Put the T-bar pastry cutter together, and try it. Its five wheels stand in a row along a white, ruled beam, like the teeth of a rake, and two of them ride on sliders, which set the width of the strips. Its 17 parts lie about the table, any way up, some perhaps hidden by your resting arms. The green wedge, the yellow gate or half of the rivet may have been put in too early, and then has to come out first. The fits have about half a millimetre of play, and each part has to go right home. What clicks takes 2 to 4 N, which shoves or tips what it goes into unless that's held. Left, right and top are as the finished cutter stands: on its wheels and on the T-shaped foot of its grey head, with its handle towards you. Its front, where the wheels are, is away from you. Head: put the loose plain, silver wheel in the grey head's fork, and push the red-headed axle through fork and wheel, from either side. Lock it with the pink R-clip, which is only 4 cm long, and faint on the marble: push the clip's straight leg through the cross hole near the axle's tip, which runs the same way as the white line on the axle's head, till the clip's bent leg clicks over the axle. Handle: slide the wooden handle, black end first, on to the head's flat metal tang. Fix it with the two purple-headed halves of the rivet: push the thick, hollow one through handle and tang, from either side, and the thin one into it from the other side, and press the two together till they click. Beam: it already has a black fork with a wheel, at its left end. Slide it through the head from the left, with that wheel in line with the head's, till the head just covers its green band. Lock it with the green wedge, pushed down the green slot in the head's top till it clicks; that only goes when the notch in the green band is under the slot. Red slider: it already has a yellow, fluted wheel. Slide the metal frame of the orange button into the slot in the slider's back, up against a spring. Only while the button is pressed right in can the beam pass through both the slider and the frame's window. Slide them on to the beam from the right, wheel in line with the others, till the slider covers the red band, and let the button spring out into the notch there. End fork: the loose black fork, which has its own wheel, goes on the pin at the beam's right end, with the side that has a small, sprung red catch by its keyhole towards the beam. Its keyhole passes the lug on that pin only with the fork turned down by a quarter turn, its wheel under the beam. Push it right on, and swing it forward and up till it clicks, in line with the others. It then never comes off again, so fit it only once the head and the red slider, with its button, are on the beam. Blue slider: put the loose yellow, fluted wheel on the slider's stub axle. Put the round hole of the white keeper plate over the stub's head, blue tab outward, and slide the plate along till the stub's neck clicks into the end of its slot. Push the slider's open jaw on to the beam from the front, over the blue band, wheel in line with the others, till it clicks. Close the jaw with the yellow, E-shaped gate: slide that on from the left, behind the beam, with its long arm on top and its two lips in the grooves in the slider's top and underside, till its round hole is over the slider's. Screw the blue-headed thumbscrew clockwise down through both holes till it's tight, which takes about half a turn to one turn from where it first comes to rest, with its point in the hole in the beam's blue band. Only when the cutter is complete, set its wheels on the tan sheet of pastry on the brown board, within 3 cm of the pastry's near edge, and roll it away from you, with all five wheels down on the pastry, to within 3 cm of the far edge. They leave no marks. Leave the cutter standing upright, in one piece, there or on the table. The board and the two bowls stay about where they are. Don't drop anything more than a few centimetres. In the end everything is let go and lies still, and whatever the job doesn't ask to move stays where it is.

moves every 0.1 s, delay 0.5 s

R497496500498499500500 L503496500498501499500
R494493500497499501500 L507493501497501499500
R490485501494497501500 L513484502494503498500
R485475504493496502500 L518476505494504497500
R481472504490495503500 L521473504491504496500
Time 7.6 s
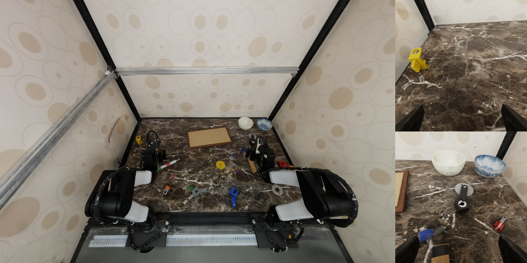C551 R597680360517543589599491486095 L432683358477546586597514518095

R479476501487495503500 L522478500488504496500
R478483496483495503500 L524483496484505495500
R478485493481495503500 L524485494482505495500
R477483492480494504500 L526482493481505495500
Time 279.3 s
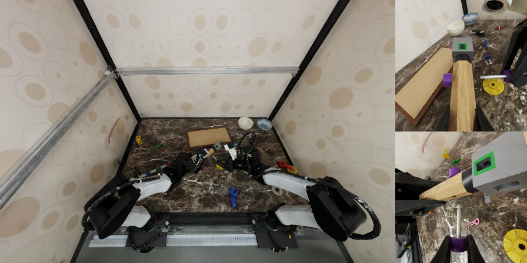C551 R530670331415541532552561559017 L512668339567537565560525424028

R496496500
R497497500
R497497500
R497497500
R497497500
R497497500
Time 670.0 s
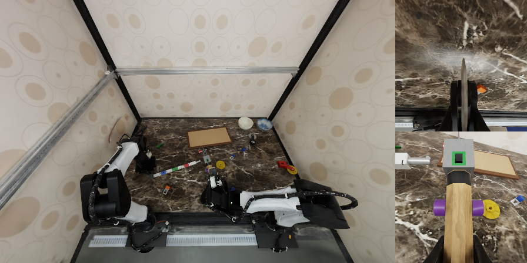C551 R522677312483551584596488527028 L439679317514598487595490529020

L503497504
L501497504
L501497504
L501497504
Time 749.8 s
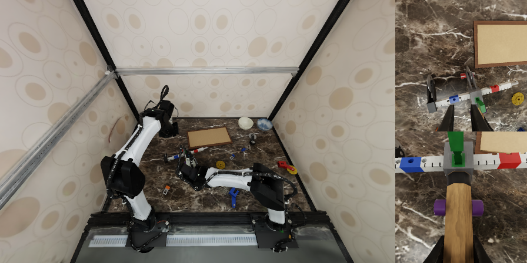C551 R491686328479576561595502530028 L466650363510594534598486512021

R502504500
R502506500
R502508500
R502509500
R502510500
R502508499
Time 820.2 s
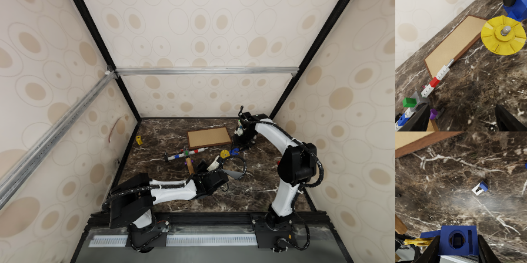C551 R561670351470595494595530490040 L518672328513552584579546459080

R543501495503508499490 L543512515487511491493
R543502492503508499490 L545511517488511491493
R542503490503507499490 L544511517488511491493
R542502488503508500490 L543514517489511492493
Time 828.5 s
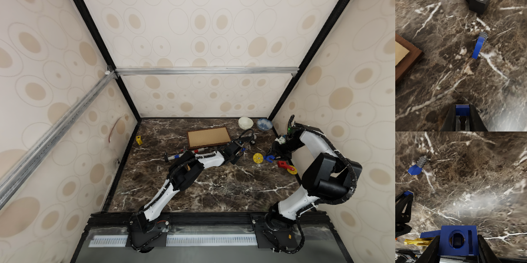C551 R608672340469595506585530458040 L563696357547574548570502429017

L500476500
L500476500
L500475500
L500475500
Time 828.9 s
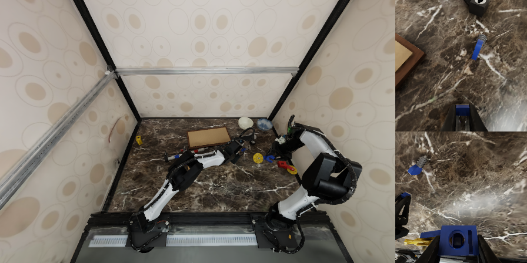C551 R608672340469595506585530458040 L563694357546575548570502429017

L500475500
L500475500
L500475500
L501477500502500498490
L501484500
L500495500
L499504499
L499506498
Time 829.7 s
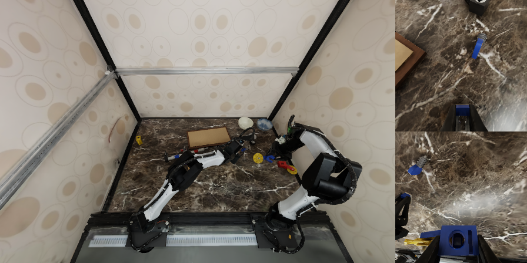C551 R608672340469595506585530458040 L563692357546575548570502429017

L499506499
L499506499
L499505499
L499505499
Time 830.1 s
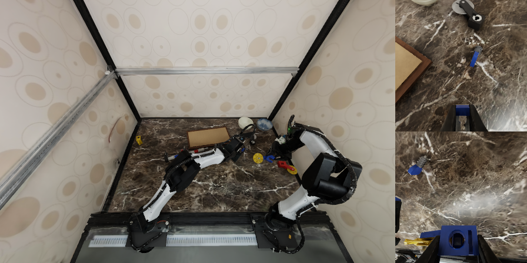C551 R608672340469595506585530458040 L563687357548572549570502429017

L499505499
L499506499
L499505499
L496497492502502502490
L493488484505505503490
L488479476508508504490
L487470473511509504490
L492468472512510504490
R493500500 L493470472513511505490
R485500500500499500490 L490474472513511506490
R481500500499498499490 L487480473513510507490
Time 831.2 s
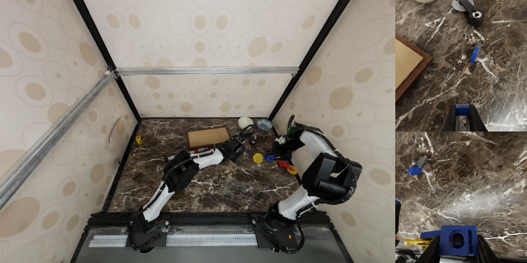C551 R608672340469595506585530458040 L560685355548573549568505427017

R471499501499497498490 L486480473514510507490
R465499502499497497490 L486478472514511507490
R465500502499497497490 L487481475513510506490
R464500502499498497490 L487483477514511506490
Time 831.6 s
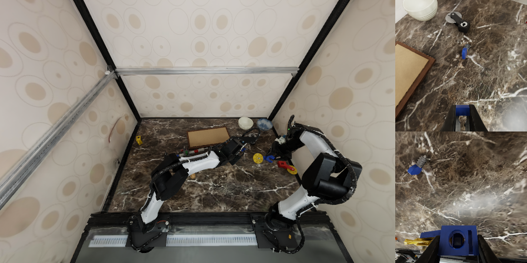C551 R607672339469595505585530457040 L557672345552569551559514421017

R464500503499499496490 L485488477514511507490
R467500503499499497490 L487494480513510507490
R465500503499499497490 L490507490511508506490
R464500503499499496490 L494519500509506505490
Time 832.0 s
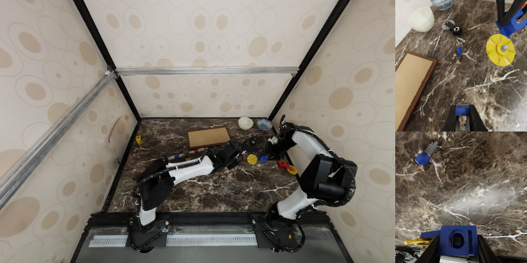C551 R596672339470595501588528463040 L552662336555565553549526417017

R467500504499499496490 L495527505507504504490
R468500506499499497490 L497525506505503503490
R473500509500500497490 L500519506504502501490
R475501509499500497490 L501516507
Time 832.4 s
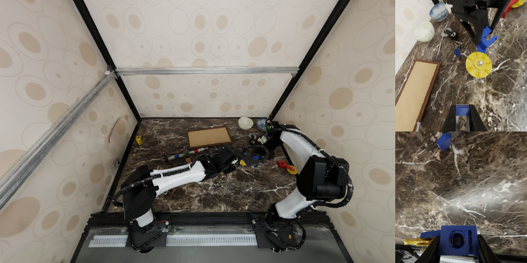C551 R584673339472596498591526467040 L548657329558561554538538416017

R478503507499500497490 L502517506
R484503507499501497490 L501519505
R487503507 L500520504
R489503507499501498490 L500521503499500503490
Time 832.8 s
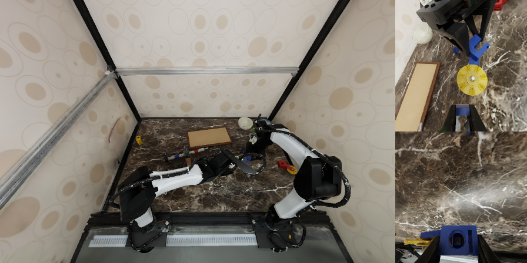C551 R572672338475597496593523470040 L546661329558560555534543416017

R490503507499500498490 L499522502498500503490
R490503506 L500522502498500503490
R490503505 L500522501499500503490
R490503505499499498490 L500521501499500503490
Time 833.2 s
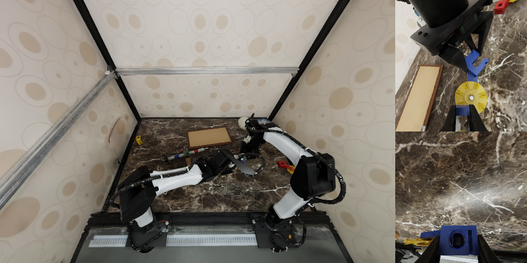C551 R566672338476597494593521471040 L547660331559558556534545417017

R492502505 L500521501499500503490
R495503505 L500522501498500504490
R497503504 L500521501498500503490
R499503504 L500521501498500503490
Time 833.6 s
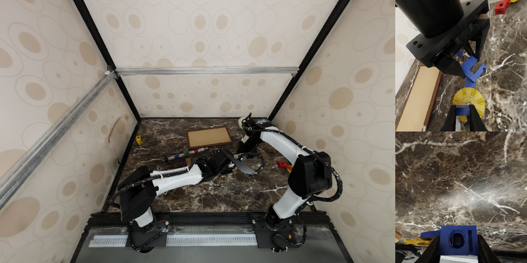C551 R563672339477597494594521472040 L547660331559558556534545417017

R499503504 L500521501499500503490
R499503503 L499521501499500503490
R499503503 L499521501499500503490
R499503504 L499521501499500503490
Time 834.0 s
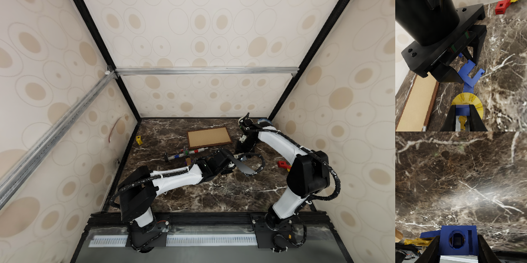C551 R561672339477597494594521472040 L547660331559558556534545417017

R499503503 L500521501498500503490
R499503503 L500520501499500503490
R499503503 L499518501499500503490
R499503504 L499514501
R499503503 L500512501
R499502503 L500512501
R499501502 L500513501
R499501502 L500513501
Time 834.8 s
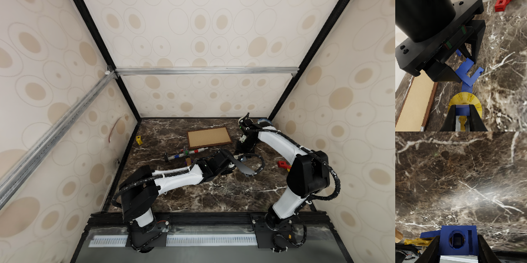C551 R561672339477597494594521472040 L547663331559559556534544417017

R499502502 L500513500
R499502502 L500513500
R499502501 L500513500
L500513500
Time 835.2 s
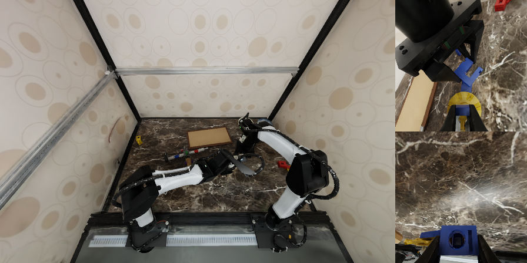C551 R561673340477597493594520472040 L547662331559559556534545417017

L499513500
L499512500
L499508500
L500503501
L501502501
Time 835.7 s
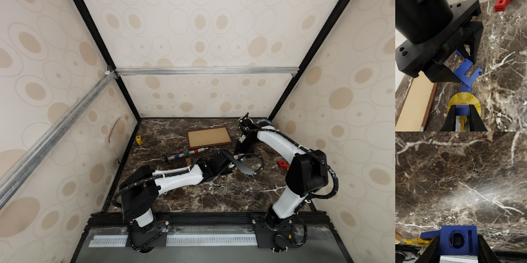C551 R561673340478597493594520472040 L547663331559559556534545417017

L500503501
L500503501
L500503501
L500503501
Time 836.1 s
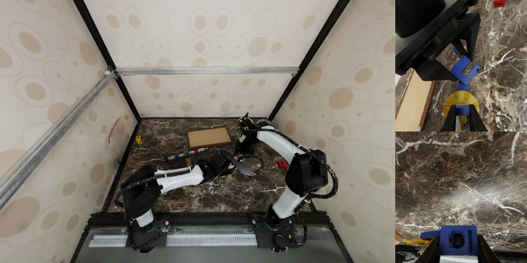C551 R560673340478597493594519472040 L547665331558560555533544417017

L500503501
L500503501
L500502501
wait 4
L500501502501502495490
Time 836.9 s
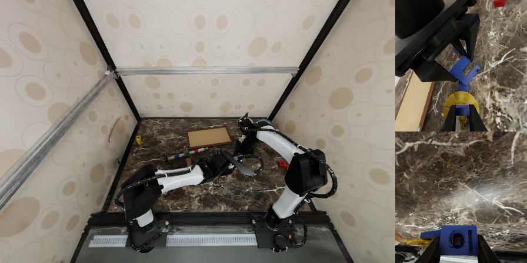C551 R561673340478597493594519472040 L547666331558560555533545417017

L501503504503505491490
L502504505504507487490
L506497506506509484490
L510490503506507485490
L509489502505505490490
L508490500503503494490
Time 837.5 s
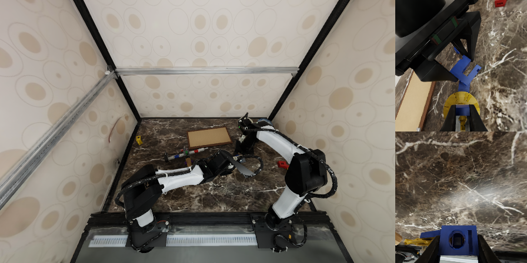C551 R561673340478597493594519472040 L546668332559559555534544417017

L506492500502502496490
L504495499
L503497499
L502498499
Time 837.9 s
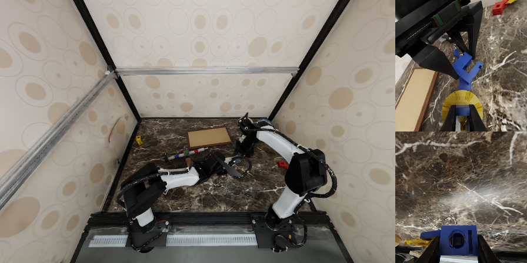C551 R561673340479598493594518472040 L546669333568549554534543417017

L502499499
L502499499
L502499499
L501498499
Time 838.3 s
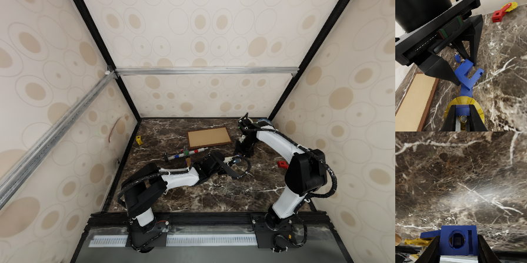C551 R561673340479597493594518472040 L547667333570547554534544417017

L501498499
L501498499
L501498499
L501498499
L501498499
hold
L501501501
L500504502
L500505502
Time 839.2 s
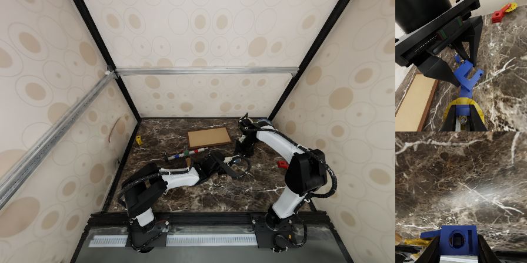C551 R560673340478597493594519472040 L547668333571547553534544417017

L499506501
L500505500
L500503500
L500503500
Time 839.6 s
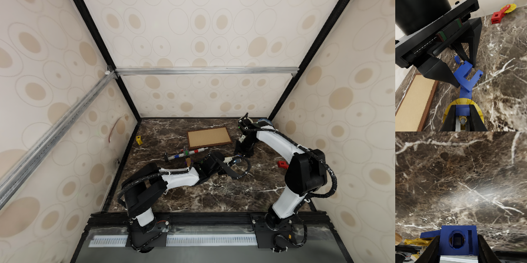C551 R560673340478597493594519472040 L547667333571546553534544417017

L500503500
L500504500
L500504500
L500504500
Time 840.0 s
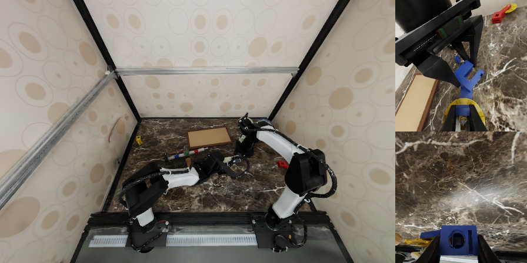C551 R560673340478597493594519472040 L547668334571546553534544417017

L500503500
L499503500
L500503500
L499502500
L499502500
L499502499497498505490
L499501499495496508490
L498500499494494512490
L497500498493492514490
L496502497494493512490
L496505495496495509490
L495507495497496506490
L496505497497497504490
L499502497498498503490
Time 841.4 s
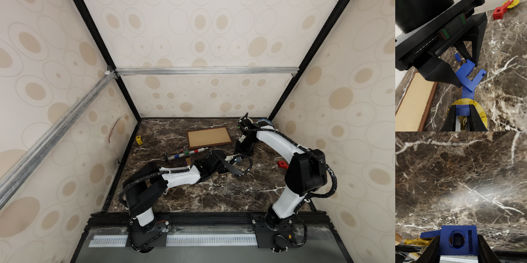C551 R560673340478597493594519472040 L547667335566552554534543416017

L500500497499498502490
L501499498
L501498498
L501498498
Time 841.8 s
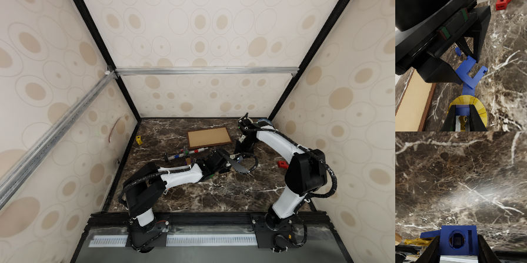C551 R560673340478597493594519472040 L546668334562557554533543416017

L502498498
L501498498
L501498498
L502498498
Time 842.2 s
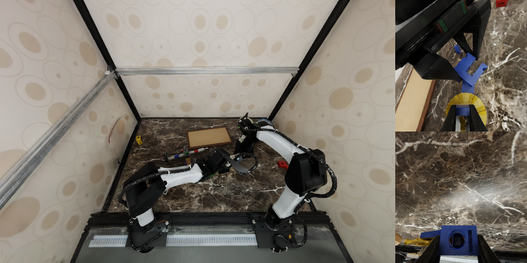C551 R560673340478597493594519472040 L546668334561558554533543416017

L502498498
L502499496
L503499495499499501490
L503499495
L503499496
L502499497
L502499497
L502499497
L502499497
L502499497
L502499498
L502498499
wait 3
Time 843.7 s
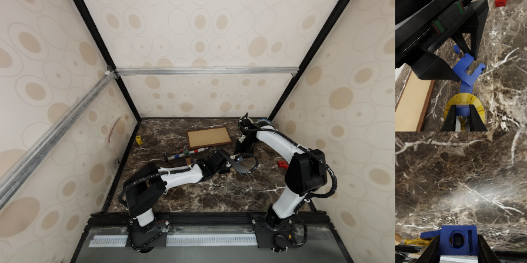C551 R560673340478597493594519472040 L546669333561559554533543416017

hold
hold
hold
hold
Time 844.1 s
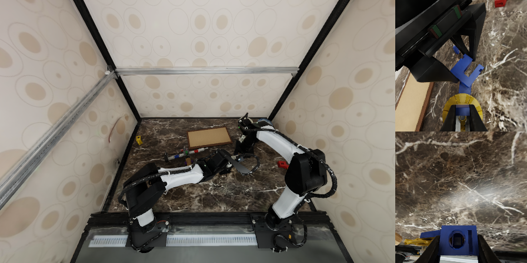C551 R560673340478597493594519472040 L547668333560559554533543416017

hold
L500503501
L500505503
L500504503
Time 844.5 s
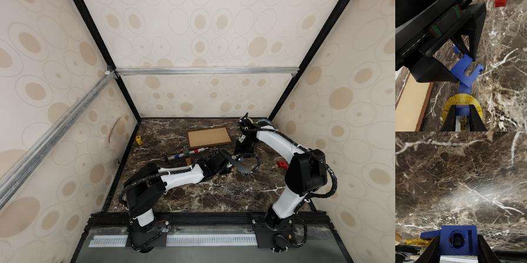C551 R560673340478597493594519472040 L547668333560559554534543416017

L500502502
L499500502
L499500502
L499500502
L499500502
L499500502
hold
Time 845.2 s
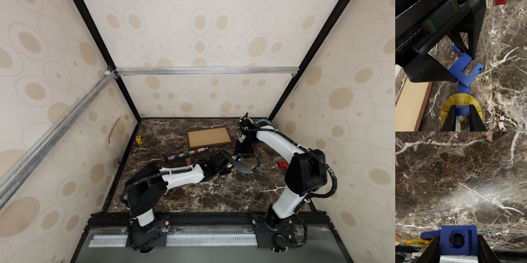C551 R561673340479597493594519472040 L547669333560560554533543416017

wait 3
L499502499
L499503499
L499502499
hold
L499502499
